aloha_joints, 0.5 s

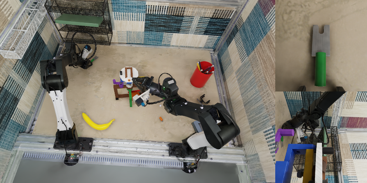R joints 35 81 32 50 -33 -90, 280 -1 238, 39 92 0, 0 0 100, 7. L joints 10 133 95 -22 25 34, 547 334 15, 52 -32 -79, -51 -86 2, 33. Camera -184 -28 946, 49 1 -87, 6 -100 2
[0.179, 2.315, 1.659, -0.377, 0.428, 0.597, 0.37, 0.604, 1.414, 0.556, 0.878, -0.569, -1.577, 0.08]

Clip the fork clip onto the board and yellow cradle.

[0.159, 2.348, 1.708, -0.362, 0.419, 0.581, 0.37, 0.604, 1.414, 0.556, 0.878, -0.569, -1.577, 0.00]
